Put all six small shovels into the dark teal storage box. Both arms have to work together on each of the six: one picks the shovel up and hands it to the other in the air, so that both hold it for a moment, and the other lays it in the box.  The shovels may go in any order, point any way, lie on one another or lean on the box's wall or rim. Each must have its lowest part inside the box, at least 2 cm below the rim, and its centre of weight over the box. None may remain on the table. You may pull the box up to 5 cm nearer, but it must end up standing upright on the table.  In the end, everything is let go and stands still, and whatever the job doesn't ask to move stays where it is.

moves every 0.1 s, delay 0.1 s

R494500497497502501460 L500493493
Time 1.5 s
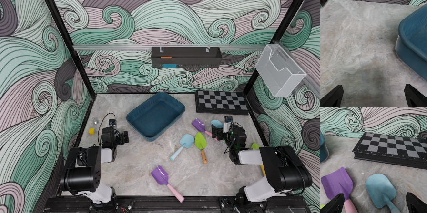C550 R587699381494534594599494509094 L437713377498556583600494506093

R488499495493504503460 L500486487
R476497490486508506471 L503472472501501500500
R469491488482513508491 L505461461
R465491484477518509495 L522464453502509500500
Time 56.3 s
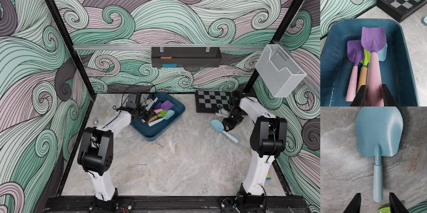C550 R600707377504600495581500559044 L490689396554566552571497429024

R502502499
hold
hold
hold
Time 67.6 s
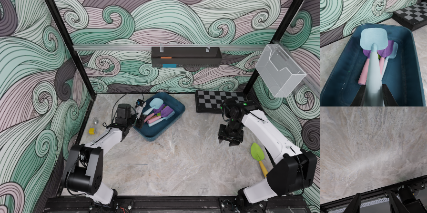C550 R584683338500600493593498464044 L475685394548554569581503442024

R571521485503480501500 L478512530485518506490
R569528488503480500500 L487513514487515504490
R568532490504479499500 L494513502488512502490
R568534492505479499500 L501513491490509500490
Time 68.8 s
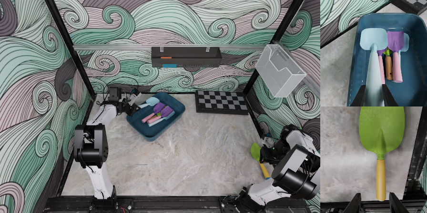C550 R633706327499600493600501492044 L468689404554566552571498429024

R505502500501497499500
R504502499
R504502499
R503502499
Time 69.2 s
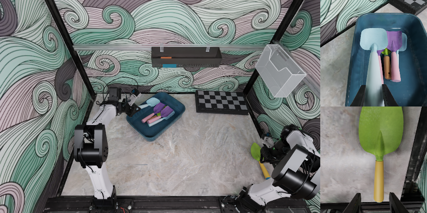C550 R634707327499600494600500494044 L468689403555566552570497429024

R502502499
hold
hold
hold
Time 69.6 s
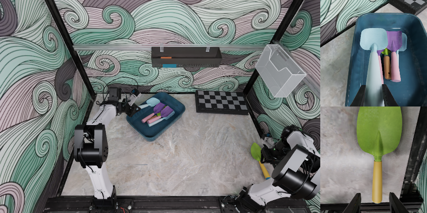C550 R635707327500600494600500495044 L468689403555566552570497429024

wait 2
R502510502 L500507502
R504520505500501500500 L501515502
R505533505 L501531502
R506540506 L501544500
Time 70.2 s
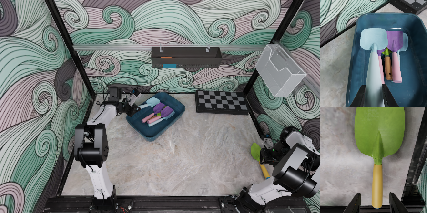C550 R635713327498600492600501495044 L468691404555565553570498429024

R506533506502501498500 L501548498
R507523508503501497500 L501543499
R508510509504501496500 L501528501
R507503508503501497500 L501517502
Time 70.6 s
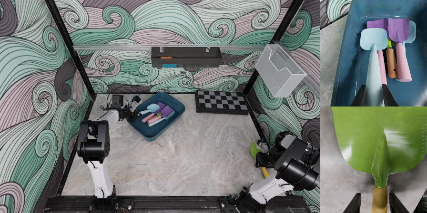C550 R635722327498600492600501494044 L468705403555567550570496429024

R504500505 L501509501
R502500503 L501507499
R501500502 L501507497
R501499502 L501508495
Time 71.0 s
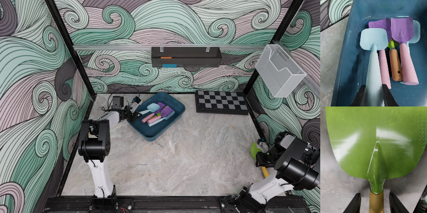C550 R636722328500600493600500494044 L468705405555565553570498429024

R501499502 L501509494
L501509494
L501507495
L501503498
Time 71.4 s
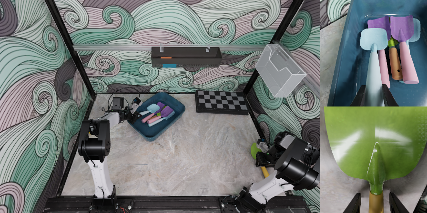C550 R636723328499600493600500494044 L468707404555565552570498429024

L501502499
L501501499
hold
hold
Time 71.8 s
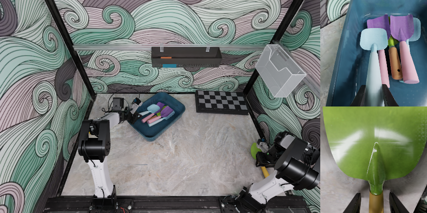C550 R636722328500600493600500493044 L468707404555565552570498429024

hold
hold
hold
hold
R500500499500500500460 L499501499499499501530
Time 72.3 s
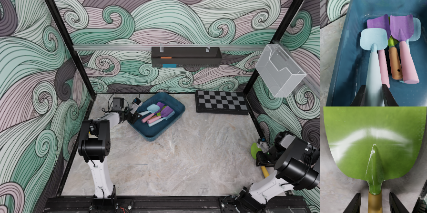C550 R636722328500600494600500493044 L468707404555565552570498429024

R500500499500500500460 L499501499499499501530
R499500499500500500479 L499501499499499501525
R499500500500500500482
R499500500500500500482
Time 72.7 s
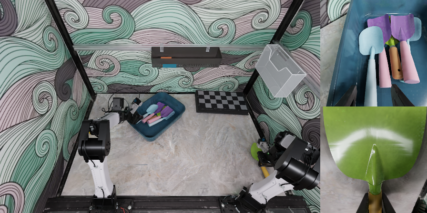C550 R636722328500600494600500493019 L468707404554565553571498429053

R500500499500500500482
R500490499 L499494498
R499479499 L498487497
R495459501 L496472493
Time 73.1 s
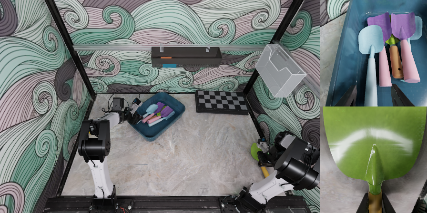C550 R636721328499600492600500493019 L467708403554567551571497429053

R492442503 L494456492
R470444506502504499490 L501447480506498498500
R445456508501506500490 L506445470509497496500
R424475507498508503490 L514459457510494495500
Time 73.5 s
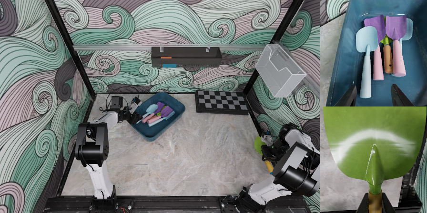C550 R631705332503600497600497493019 L467698396554566552572497430053

R418487507498512503490 L520474453509493494500
R418493507499516503490 L525481454510492494500
R419495507500518503490 L524479458512491493500
R421494509501519502490 L521475462514490493500
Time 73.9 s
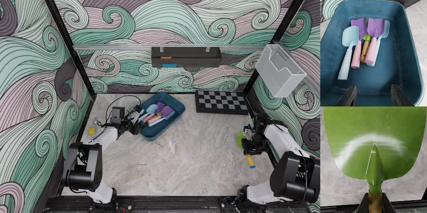C550 R604702337502600495600497490019 L475696376554563557575496434053

R422493511501520502490 L520472463515489492500
R423491515502521501490 L520472463515488492500
R423491520502521501490 L520474462514487492500
R423493520502521501490 L519476463513487492500
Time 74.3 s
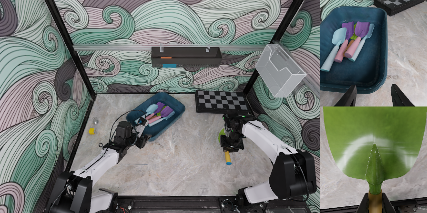C550 R578700341502600496598497480019 L484692358553554565578499437053

R424493518502520501490 L518478463513486491500
R424493517502519501490 L519480464511485492500
R424492517501518501490 L521482465510484492500
R424493516501518500490 L524483473508484493500
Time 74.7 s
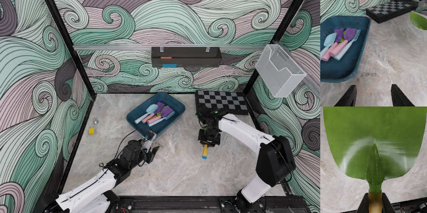C550 R552698347501600498595499468019 L496689341555544571579501438053

R425494515500517500490 L524487479506484494500
R433495512500516499490 L520487489505484494500
R441495510499514499490 L519485496505486494500
R461496505499512498490 L514477503505488492500
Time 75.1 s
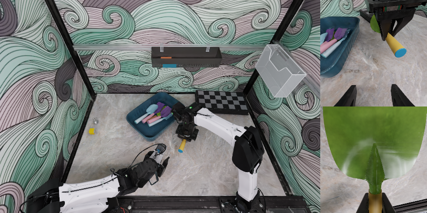C550 R526696354499600500590501457019 L506693330550546574581505442053

R477498501498509498490 L511472506505490490500
R493499496498506497490 L507474508505492491500
R499500496498504498490 L505479507504494492500
R501501496 L504482506504496493500
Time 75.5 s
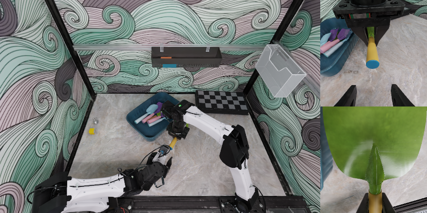C550 R521695355500600499587500451019 L507690331546543578585504447053

R500501497 L504482505503497494500
R499501498 L504482505503497494500
R499501498 L504483504503497495500
R499501498 L504485503503498495500
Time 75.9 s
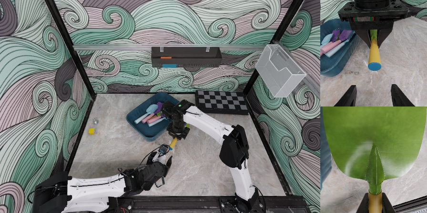C550 R521695354500600498586499450019 L508688332546540579586502449053

R498501499 L503490502502499496500
L501495502
L500498501
hold
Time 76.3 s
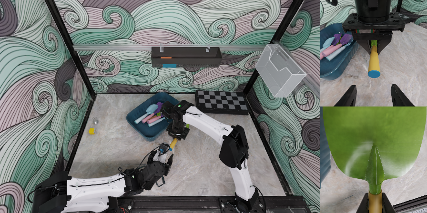C550 R521696354501600498586498450019 L508686332546537580586500450053

hold
hold
hold
hold
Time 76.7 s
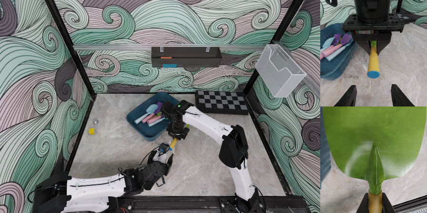C550 R520696354500600498587499450019 L508686332547537580586500450053

hold
L504503507
L508506514
L514511525
L520514531
L522510528500503500500
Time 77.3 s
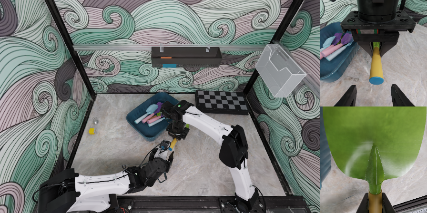C550 R520696354500600498587499450019 L510690339543539581588501453053

L522505523501504499500
L516499513502505498500
L510498506502504498500
L505500502501503500500
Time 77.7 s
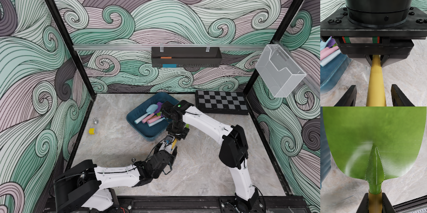C550 R520696354500600498587499450019 L515691345545538581588499452053

L504502501
L502504500500502502460
L502505500500502502460
L501504500500502502466
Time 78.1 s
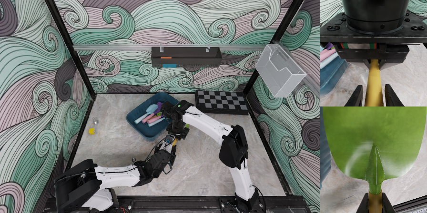C550 R520696354501600498587499450019 L515690345546537581587499451024

L501504500500502502477
L500504500500501502477
L500504500500501502477
L499503499
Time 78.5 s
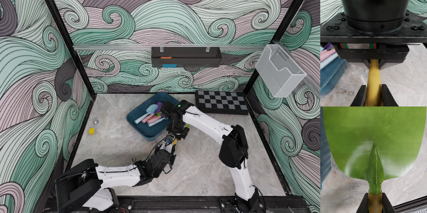C550 R521695354501600499586499450019 L516690345546536581587499451024

L499503499
R499500498 L499503499
R499500498 L499503499
R500500498500499500528 L499503499
R500500498500499500528 L500503499
R501500498500500499522 L500503499
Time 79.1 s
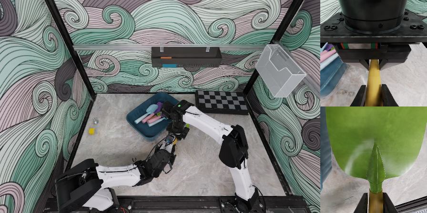C550 R520695354500600498587499450046 L516691345547538580586501448024

R502500500
R503500501 L499496501500498497490
R503500502 L499496501500498497490
R503492503502500501500 L499496501500498497490
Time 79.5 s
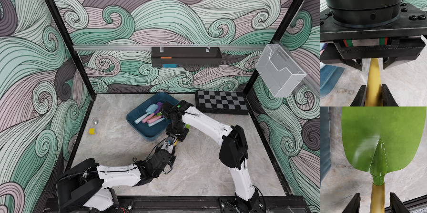C550 R520695353501600498587499450046 L516692345547539579585502448024

R503483505503500502500 L499496501500498497490
R510466507505499503500 L490495506500498497490
R515449509507498505500 L481494511
R539453509507495502500 L465492523500500499490
R561461506506492498500 L455491530499503500490
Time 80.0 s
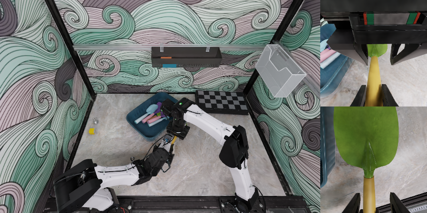C550 R522688355498600501587502451046 L510691349544538581588499452024

R576474503505490494500 L454493540496508504490
R579485503504487493500 L460497543493514507490
R568493505505487494500 L470500547489520509490
R558496507506486496500 L480496550488525509490
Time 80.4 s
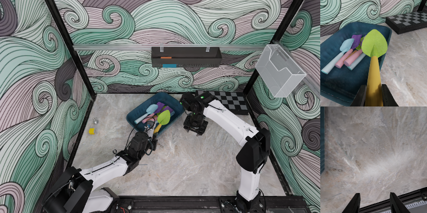C550 R547683355504600501590497456046 L488689367539544581590499456024

R538495509508488498500 L484497550487527509490
R525494509508490500500 L483501548486528510490
R512493509507493501500 L485504540486526509490
R506494507506495501500 L485505534486525508490
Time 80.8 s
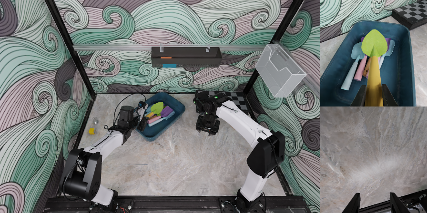C550 R556683356505600504593497464046 L477686390546557568583501444024

R504494506505497501500 L493507517488521505490
R503494504505498500500 L498507505491517503490
R504494504505498500500 L505507493493513501490
R504494504505499500500 L508505491495510499490
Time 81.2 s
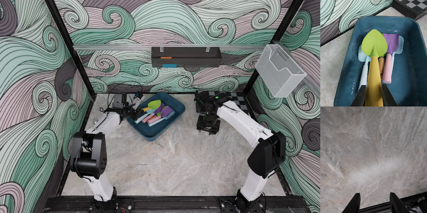C550 R557683357505600505594497466046 L473687397550565557575500434024

R503494503504499501500 L507501494497508499490
R502495503 L506499496498506498490
R502498502 L506498498499505498490
L506498499500505498490
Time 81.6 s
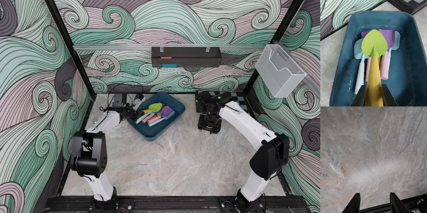C550 R558681358504600508594499467046 L474688395551567554573499432024

L505498499500504498490
L503499500500503499490
hold
hold
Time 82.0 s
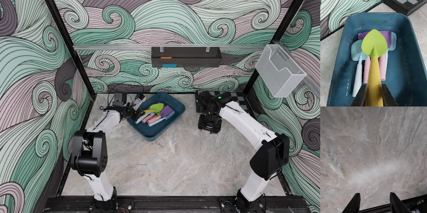C550 R558681358504600508594499467046 L475688395554566552570498429024

hold
hold
L499507500
L499515499
L499528499
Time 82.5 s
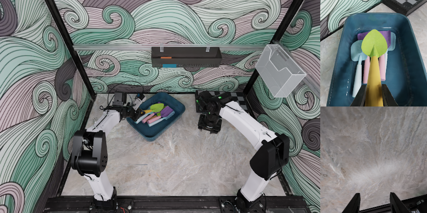C550 R558681358504600508594499467046 L475688395555566552570498429024

L499542498
L499544498
L499537500
L499522503503499499490
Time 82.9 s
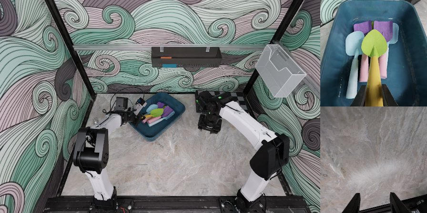C550 R558681358504600508594499467046 L475700394555567550570496428024

L498516503503499500490
L498515500
L497514498
L496513497499498501490
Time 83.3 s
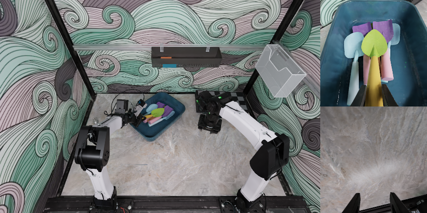C550 R558681358504600508594499467046 L476701396556564552569498428024

L496512496498498502490
L496512496498498502531
L496512496498498502531
L496512496498498502525
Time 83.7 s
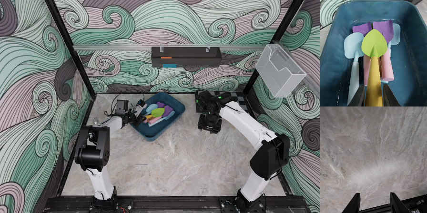C550 R558681358504600508594499467046 L475702395556564552569498428053

L497508498498498501500
L498503500
hold
L497489498
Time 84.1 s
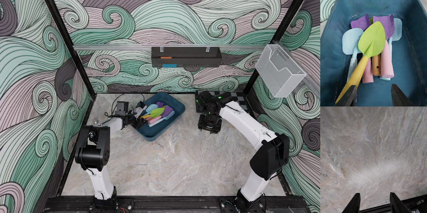C550 R558681358504600508594499467046 L475704395555566552570498429053

L496479496
L491458490
L488435486
L485419484503501500500
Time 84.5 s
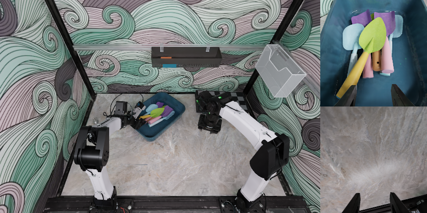C550 R558681358504600508594499467046 L471700392553568550572495431053

L484418480504502499500
L489443477501503499500
L495466477497504499500
L502483481496504499500
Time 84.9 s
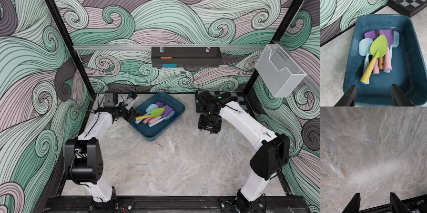C550 R558681358504600508594499467046 L465680390552565555573500432053

L505487487497504498500
L505486491500504498500
L505483494502504498500
L505482495503503498500
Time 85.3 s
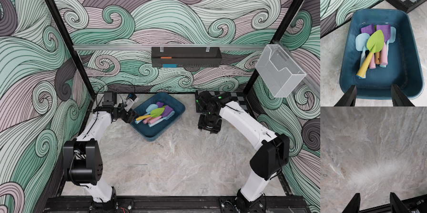C550 R558681358504600508594499467046 L465682388552568552572497431053

L505481496503503498500
L504482497503503498500
L503486498503502498500
L502493498
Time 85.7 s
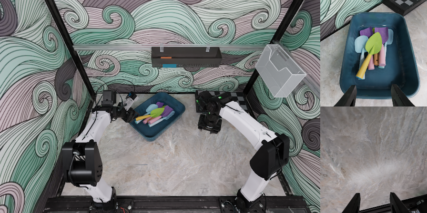C550 R558681358504600508594499467046 L466677387554566552571498429053

hold
L500503499
L499504500
L499504500
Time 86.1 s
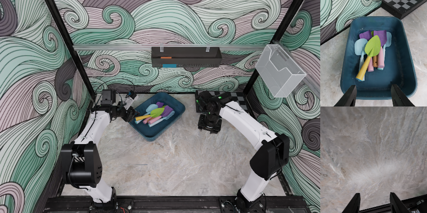C550 R558681358504600508594499467046 L466676387555565552570498429053

L499503500
L500504500
L500503500
L500503500
L500503500
L500503500
L500503500
L500503500
L500503500
L500503500
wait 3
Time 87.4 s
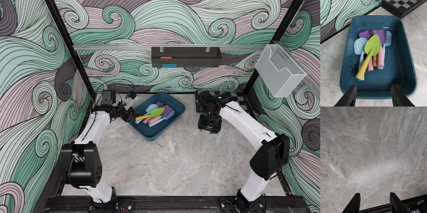C550 R558681358504600508594499467046 L466677387555565552570497429053

hold
hold
hold
hold
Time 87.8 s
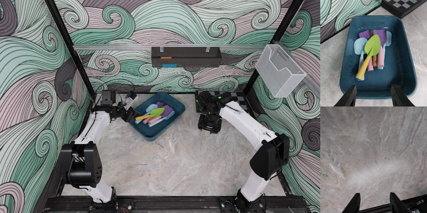C550 R558681358504600508594499467046 L466677387555565552570497429053

done
